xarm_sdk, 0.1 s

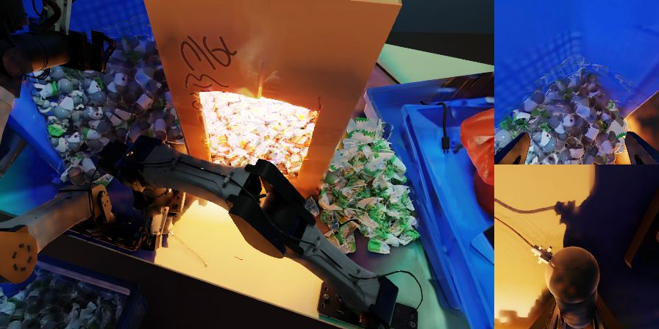R 74 177 395, -1 4 -100, -22 97 4, 31. L 270 361 687, 86 4 -51, 3 -100 -2, 92. Camera -131 -88 1107, 47 15 -87, 30 -95 0
right.set_servo_cartesian([74.0, 176.9, 395.4, 177.6, -0.2, -167.1])
right.set_gripper_position(283)
left.set_servo_cartesian([269.9, 361.3, 687.1, -177.5, -59.0, -0.5])
left.set_gripper_position(850)

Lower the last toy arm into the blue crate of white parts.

right.set_servo_cartesian([74.1, 176.9, 395.1, 177.6, -0.2, -167.1])
right.set_gripper_position(141)
left.set_servo_cartesian([270.0, 361.3, 687.4, -177.5, -59.1, -0.6])
